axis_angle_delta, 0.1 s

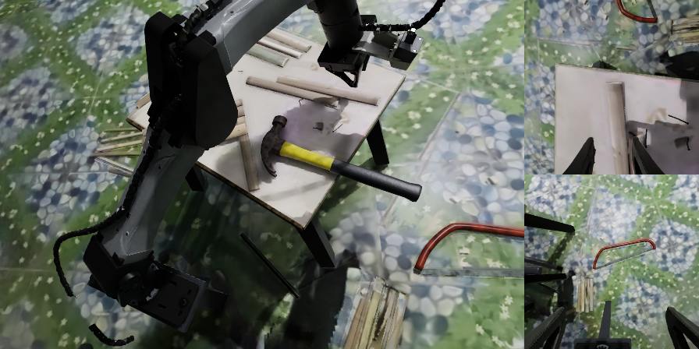R 278 -354 299, 46 0 -89, -1 -100 -1, 93. L 478 68 68, 7 -27 -96, -99 12 -11, 36. Camera 56 0 547, 33 30 -89, 36 -91 -17

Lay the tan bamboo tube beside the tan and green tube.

right position: 0.0 0.0 0.0; gripper: 9.3
left position: 0.3 0.2 -0.6; rotation: 0.35 0.13 0.93 4.0; gripper: 3.6
